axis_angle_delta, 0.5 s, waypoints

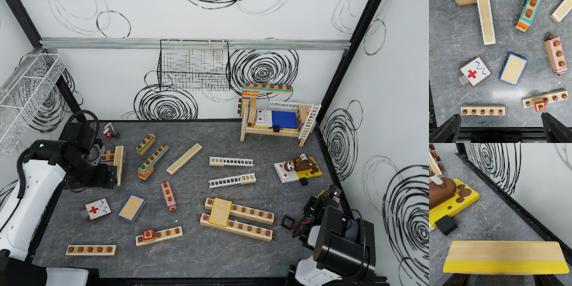R 277 -473 44, 69 -52 -50, -60 -80 0, 64. L 265 291 227, 26 0 -97, 0 -100 0, 90. Camera -131 -49 897, 64 -2 -77, -1 -100 1

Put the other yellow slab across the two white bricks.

right position: -0.7 0.6 1.6; rotation: 0.49 0.87 0.09 5.5; gripper: 2.2
left position: 0.0 0.1 -0.1; rotation: 0.90 0.22 0.38 0.5
